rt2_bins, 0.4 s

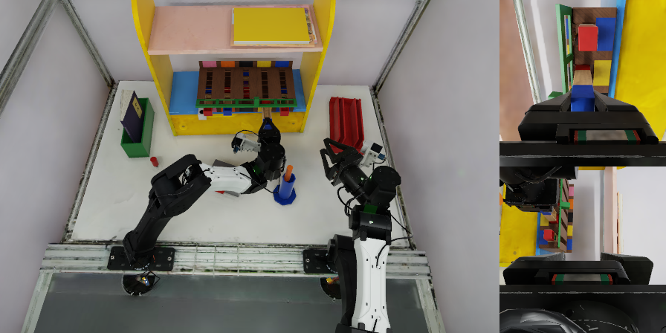R 236 -233 306, 86 51 -4, 3 2 100, 45. L 396 -84 199, 100 5 0, 0 0 -100, 24. Camera -198 -24 969, 49 -1 -87, 1 -100 1

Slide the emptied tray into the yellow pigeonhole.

0 128 128 128 128 128 128 130 156 128 126 127 128 127 204
